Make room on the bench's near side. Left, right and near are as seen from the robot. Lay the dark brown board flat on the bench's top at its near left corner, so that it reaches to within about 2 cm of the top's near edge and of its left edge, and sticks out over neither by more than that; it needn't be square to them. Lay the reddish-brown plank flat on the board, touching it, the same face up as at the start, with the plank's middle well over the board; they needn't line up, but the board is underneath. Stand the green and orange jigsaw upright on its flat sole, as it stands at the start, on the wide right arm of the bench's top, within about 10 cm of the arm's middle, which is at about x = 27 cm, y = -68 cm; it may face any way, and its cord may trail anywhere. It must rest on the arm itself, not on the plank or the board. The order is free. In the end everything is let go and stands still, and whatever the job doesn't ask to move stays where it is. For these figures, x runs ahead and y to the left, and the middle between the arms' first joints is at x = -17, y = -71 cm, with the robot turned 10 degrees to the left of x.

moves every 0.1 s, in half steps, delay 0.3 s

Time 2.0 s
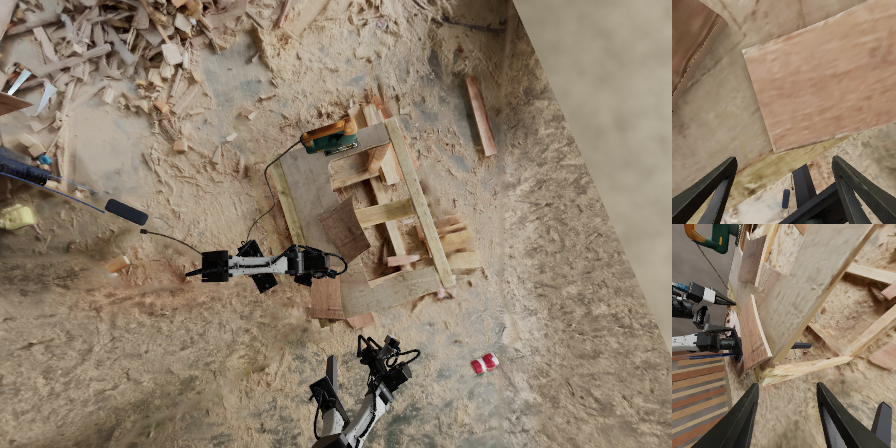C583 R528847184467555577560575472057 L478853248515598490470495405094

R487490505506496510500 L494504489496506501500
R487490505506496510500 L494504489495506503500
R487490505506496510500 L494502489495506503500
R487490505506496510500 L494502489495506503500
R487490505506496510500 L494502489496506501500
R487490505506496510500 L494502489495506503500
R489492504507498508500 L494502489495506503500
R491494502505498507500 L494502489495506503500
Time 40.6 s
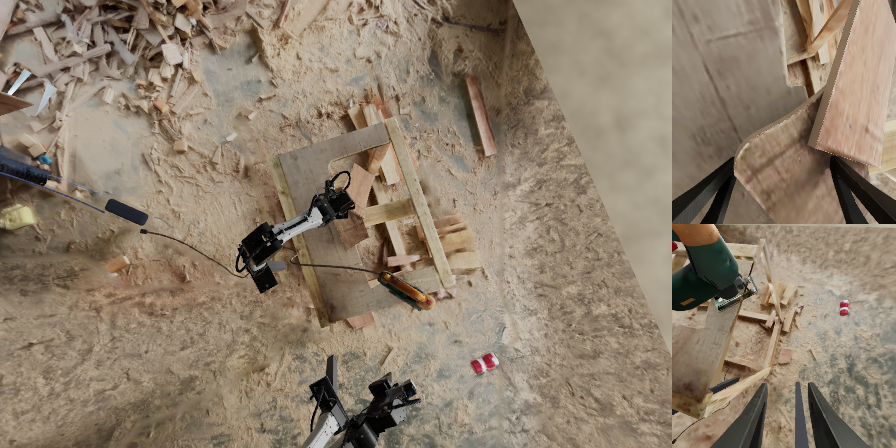C583 R550818155546580539552511415040 L497857310508597522600491502090

L430524503496496530500
L500500500500500500500
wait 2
L493502503
L491502502
L491502502
L492502500
L494502501
L494502501
L491502502
L492502500
L492502500
L494502501
L491502502
L491502502
L492502500
L494502501
L494502501
L491502502
L492502500
L492502500
L494502501
L492502500
L491502502
L491502502
L491502502
L494502501
L494502501
L494502501
L485502495499500506500
L478502489497500512500
L474502486497500514500
L469500485497500516500
L465500484497498516500
L463500482496498518500
L463502482496500518500
L464504480496500518500
L462506479496500520500
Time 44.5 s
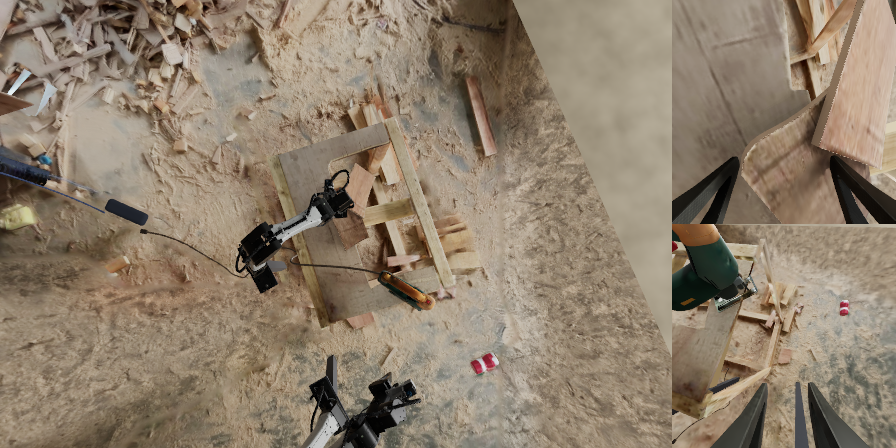C583 R550818155546580539552511415040 L496856310508597522600492502090

L460506477494500519500
L460506475494500519500
L457508474493500521500
L457508474493500521500
L455510472493500521500
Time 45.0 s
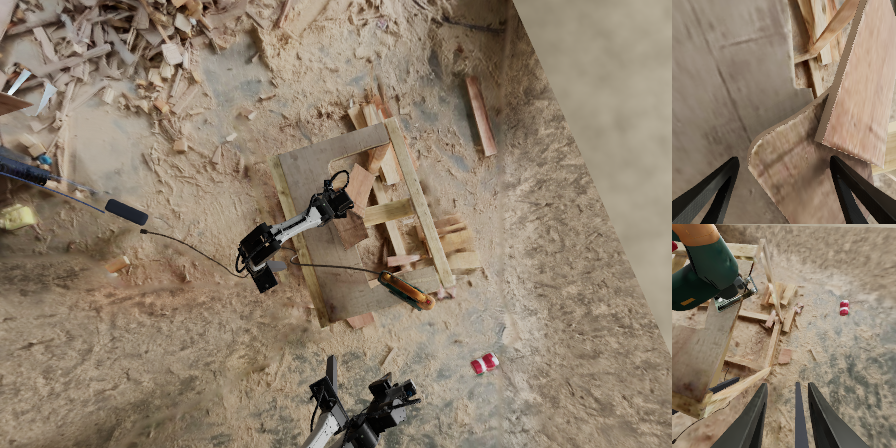C583 R550818155546580539552511415040 L495856310507597522600493502090

L455510472493500523500
L454510469493500523500
L452512469491500525500
L450512468491500525500
L452514469491500525500
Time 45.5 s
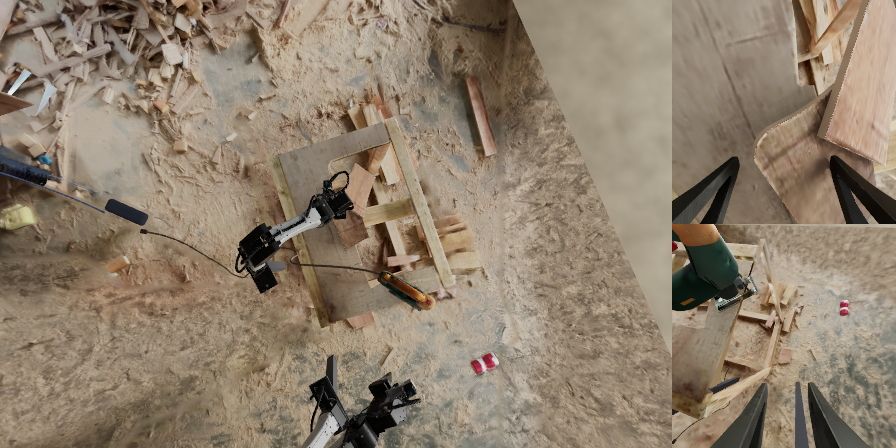C583 R550818155546580539552511415040 L494855309506597523600494502090

L451514471491500525500
L451514471491500525500
L451514471489502522500
L451514471489502522500
L451514471489502524500
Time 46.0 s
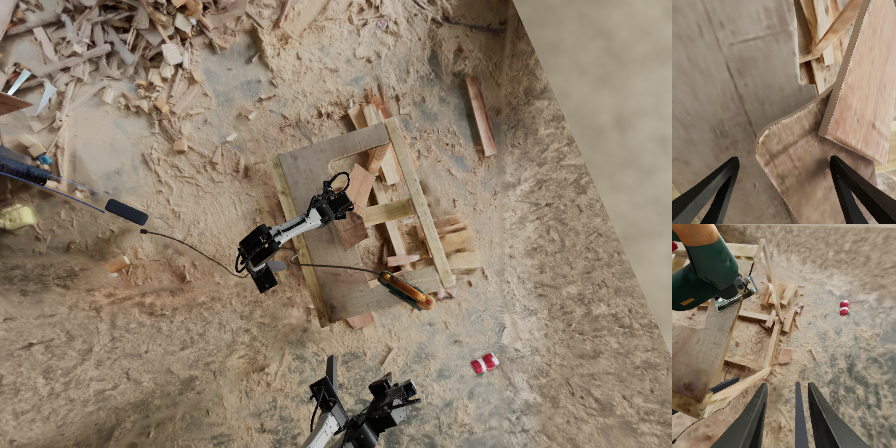C583 R550818155546580539552511415040 L494855309505597523600495502090

L453514471489500522500
L453514471489500522500
L453514471489500522500
L453516471489502522500
L453516471489502522500
L453514471489502522500
L455514472489500522500
L453514471489500522500
L453514471489500522500
L453516471489502522500
L453516471489502522500
L453514471489502522500
L453516471489500522500
L453516471489500522500
L453514471489500522500
L455516472489502522500
L453516471489502522500
L453516471489502522500
L453516471489500522500
L451510471489500522500
L450506468489500522500
L446500468489502522500
L446496468489502522500
L447494470491502521500
L451494473492502519500
L454494476492502517500
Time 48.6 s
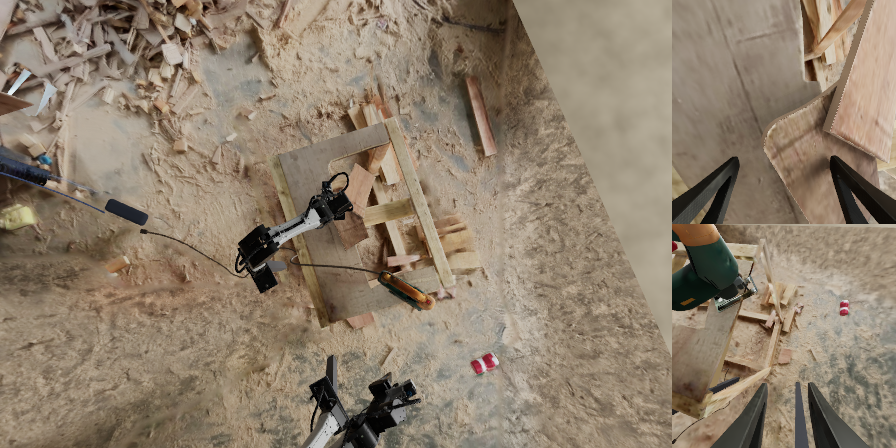C583 R550818155546580539552511415040 L493854308503597523600496503090

L458492476494502517500
L464494480495502515500
L467496483495502513500
L470500485495502513500
L474504488497502512500
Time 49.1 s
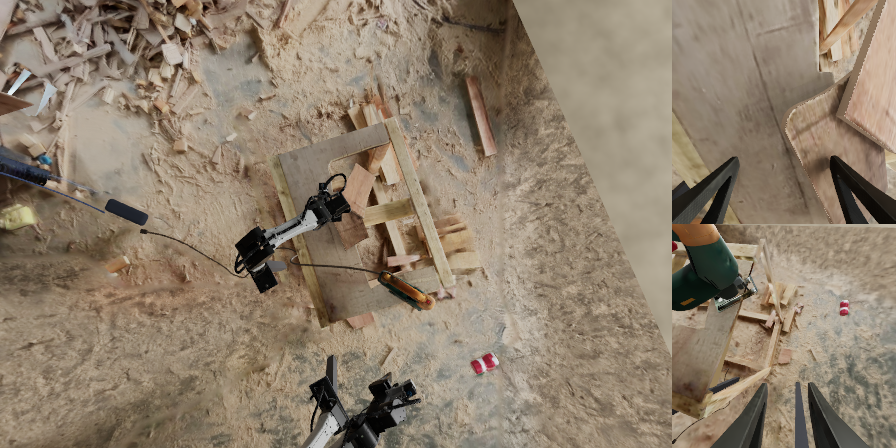C583 R550818155546580539552511415040 L489852305500598520600499503090

L474508488497502512500
L474512488497502512500
L474516488497502512500
L474520488497502512500
L474522488495502511500
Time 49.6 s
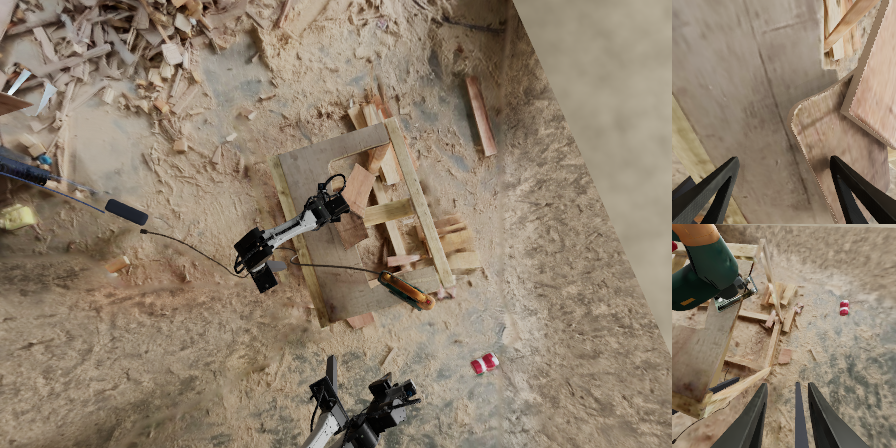C583 R550818155546580539552511415040 L488851305500598520600499503090

L474524488495502511500
L476526489495502511500
L476528489495502511500
L476528489495502511500
L477528491495502511500
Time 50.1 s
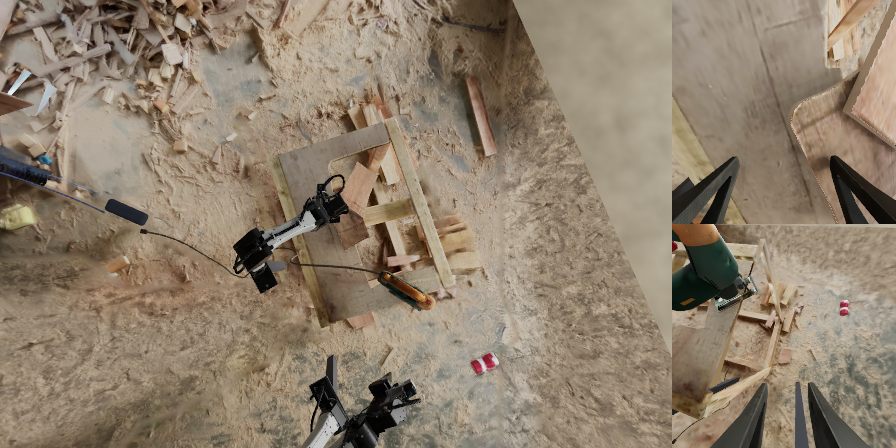C583 R550818155546580539552511415040 L487852304500598521600499503090

L477526491495502511500
L477526491495502511500
L477528491495502511500
L479528491495502511500
L479528491495502511500
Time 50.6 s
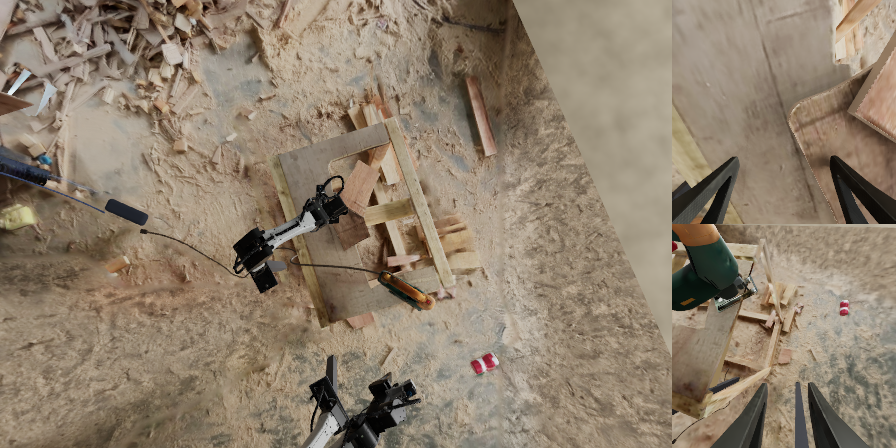C583 R550818155546580539552511415040 L486854304499598521600500503090

L479528491495502511500
L479528491495502511500
L479528491495502511500
L479528491495502511500
L479528491495502511500
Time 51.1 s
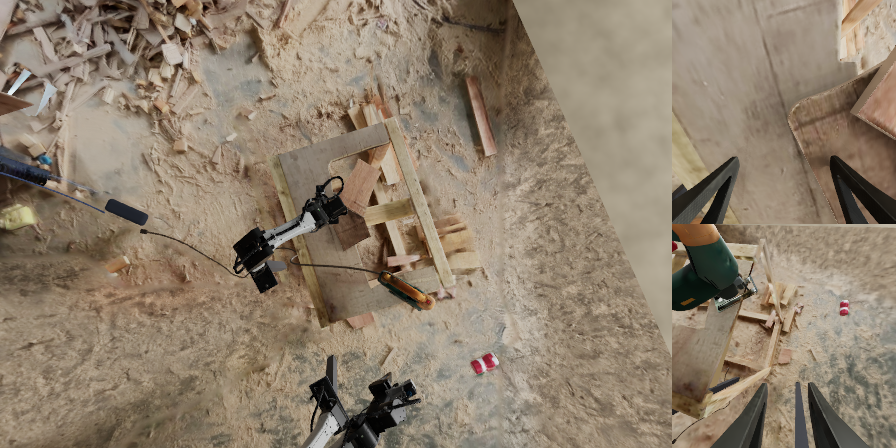C583 R550818155546580539552511415040 L486855304499598521600500503090

L479526491495502511500
L479524491495502511500
L479524491495502511500
L479524491495502511500
L479524491495502511500
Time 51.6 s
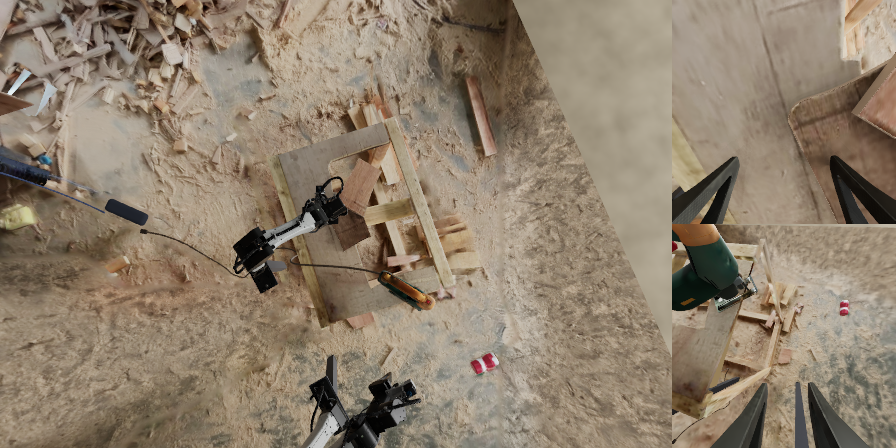C583 R550818155546580539552511415040 L486856304500598521600500503090

L479524491495502511500
L479524491495502511500
L479524491495502511500
L479526493494508511500
L479526493493512513500
L478526497491524514500
L478528499489534514500
L479528504486548515500
L478530505484556515500
L480530508484562517500
L481532510484566517500
L485532511484570517500
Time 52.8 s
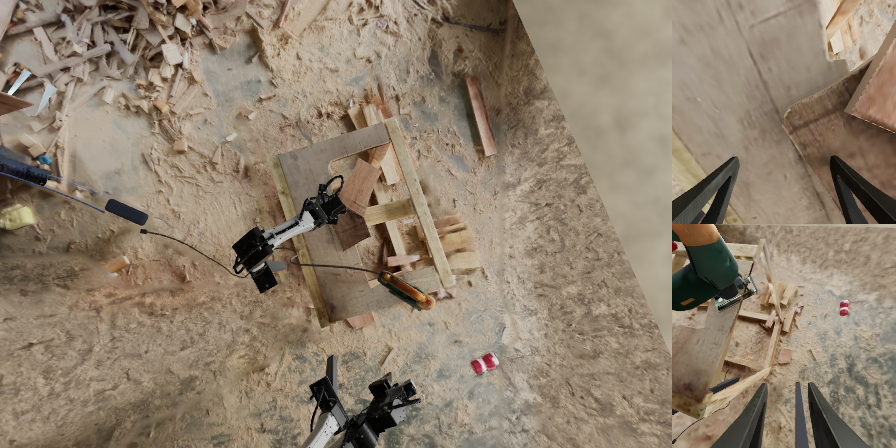C583 R550818155546580539552511415040 L486856306502598520599501484090

L489532514484572517500
L495532515482572517500
L499532516482572517500
L501534513482570515500
L504534509481566512500
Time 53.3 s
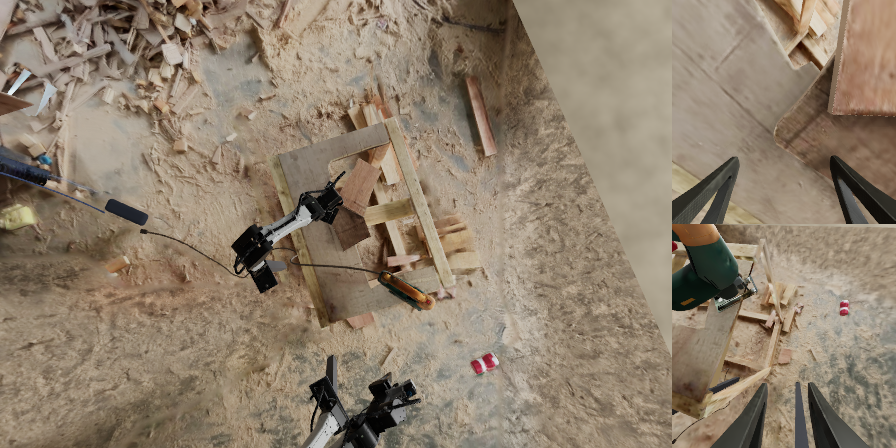C583 R550818155546580539552511415040 L487856310508598516586502449090

L505536505481562510491
L508536502479558510491
L504536499482550508490
L502536498482544508494
L499536496482534506493
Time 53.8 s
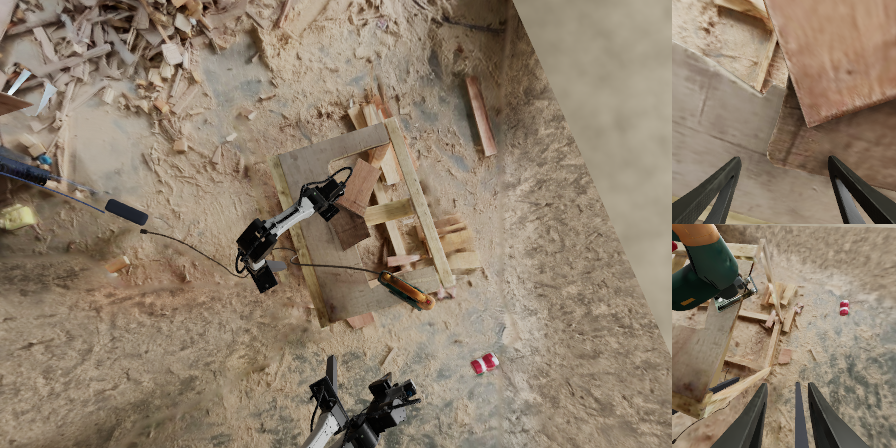C583 R550818155546580539552511415040 L491856313511599508561500421082

L497536493484528507495
L493536492486518507495
L491534494486512509500
L489534494486506509500
L487534495488504510500
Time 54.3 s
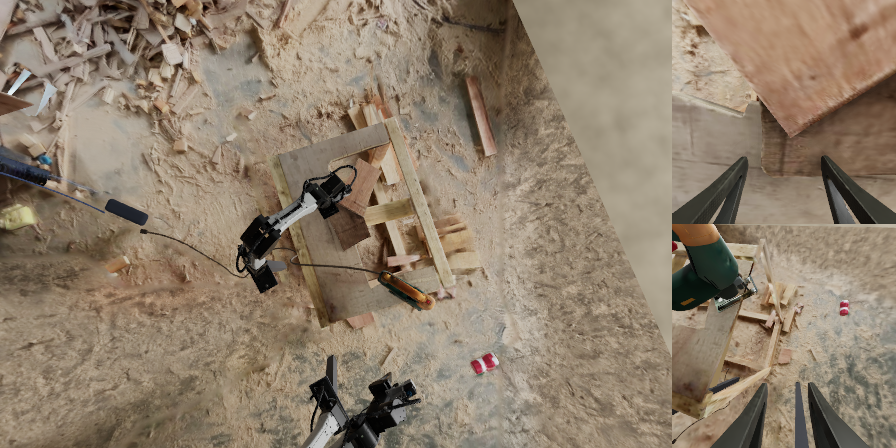C583 R550818155546580539552511415040 L493857312513599502544496411071

L487534495488504510500
L487534495488504510500
L487534495488504510500
L487534495488502510500
L487534495488502510500
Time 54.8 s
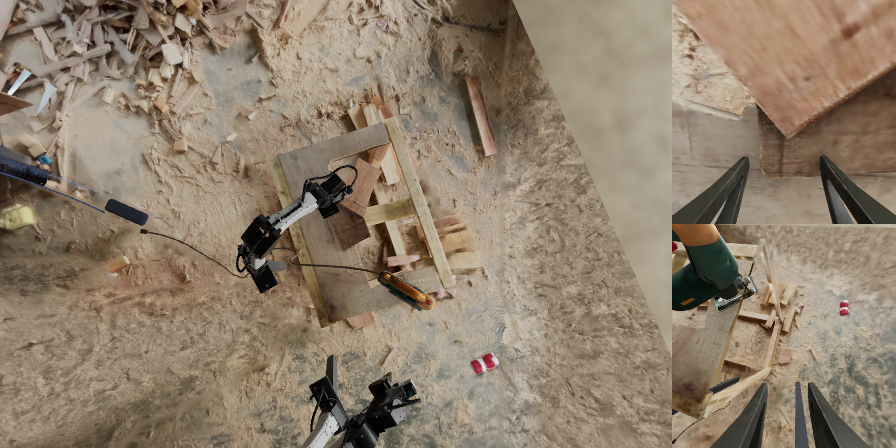C583 R550818155546580539552511415040 L493857312513599501543496410070

L487534495488502510500
L487534495488502510500
L487534495488502510500
L487534495490502510500
L487534495490502508500
L487534495492502508500
L487534495492502508500
L488536491488508510500
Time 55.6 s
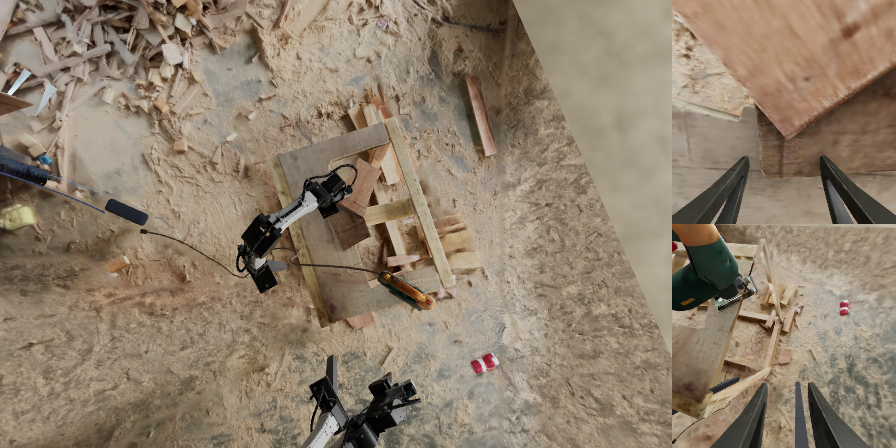C583 R550818155546580539552511415040 L493857312513599500543494410070

L488538489485512511500
L488540487483518511491
L490542488482520508491
L488544489484520509492
L488544491485518511500
L479544483486514515500
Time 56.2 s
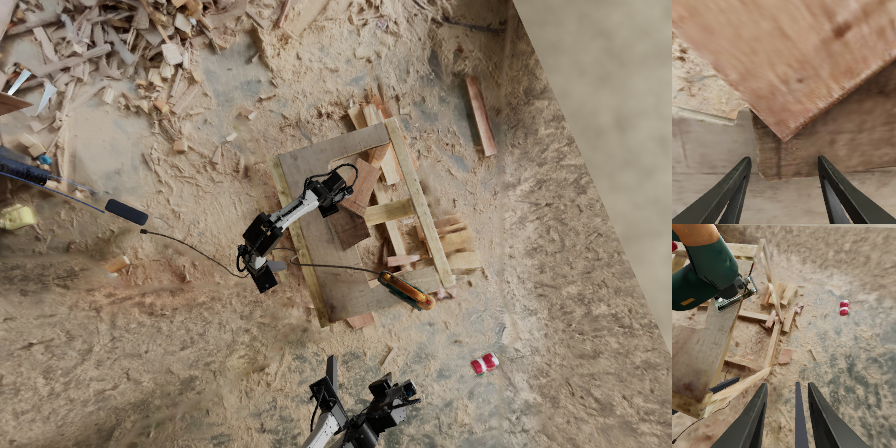C583 R550818155546580539552511415040 L494857312514599496538491408064

L473546476484510517500
L467546466484510519500
L462546459481510522500
L457546452478510524500
L451548444476508527500
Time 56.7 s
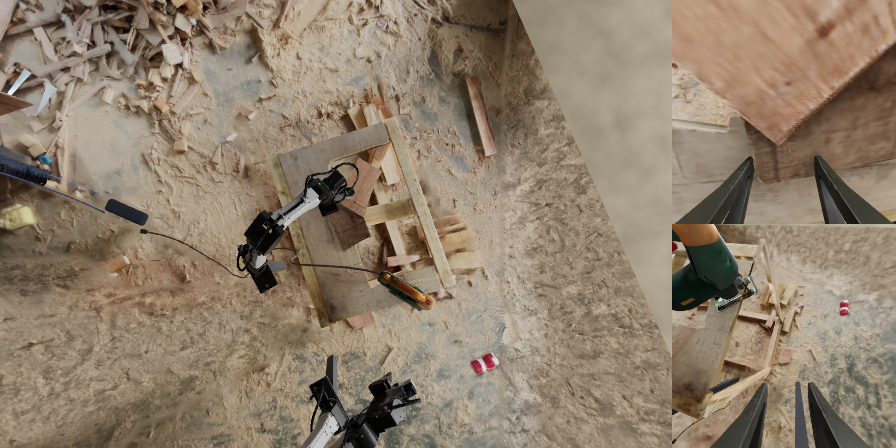C583 R550818155546580539552511415040 L495857311514599492533488406059

L447548441475508529500
L444548439473508529500
L443548434473506529500
L439546431473506529500
L436546427473504529500
L435546424473502529500
L435544422473502531500
L434544420472500533500
L430544419470500532500
L430544417470500532500
L430544417470502534500
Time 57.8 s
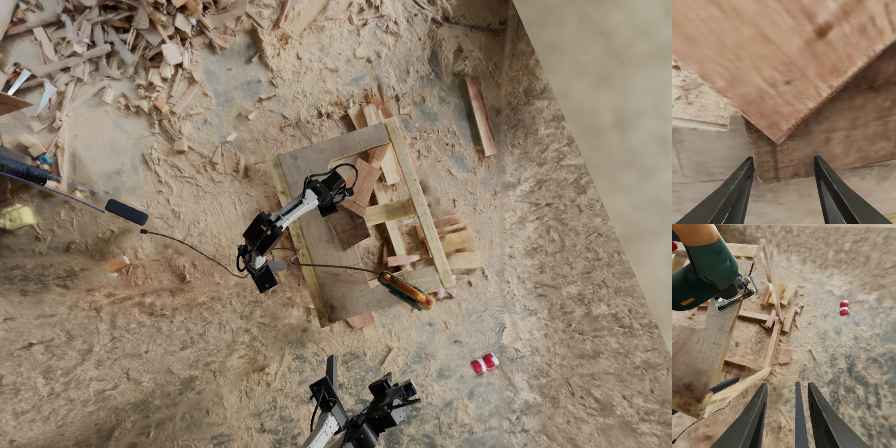C583 R550818155546580539552511415040 L495857311516599494533489406059

L434544420470502534500
L432546419469502536500
L432546419469502536500
L432546419469504536500
L432546419469504536500
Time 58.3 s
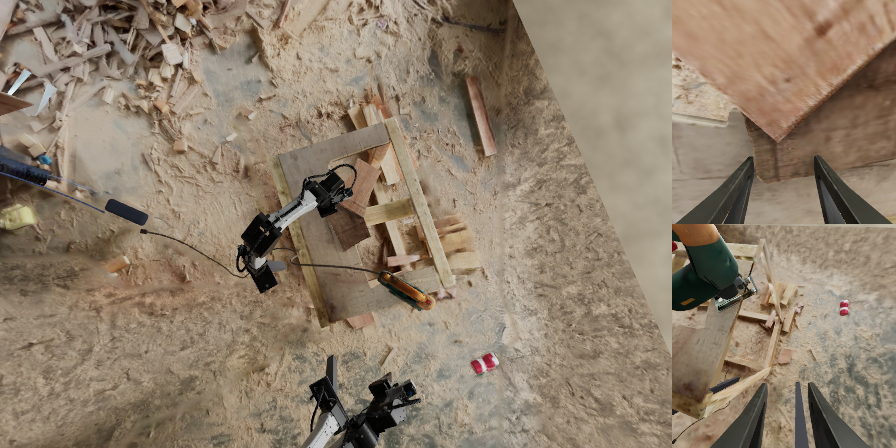C583 R550818155546580539552511415040 L494857311517598495534489407059

L432546419469504536500
L432546419469504536500
L433546416468502536500
L431546411468502536500
L433546405468500534500
L434544401468500534500
L436544400466500533500
L438546400466500533500
L438548398464500533500
L441546397464500533500
L442546399464500531500
L442546399464502531500
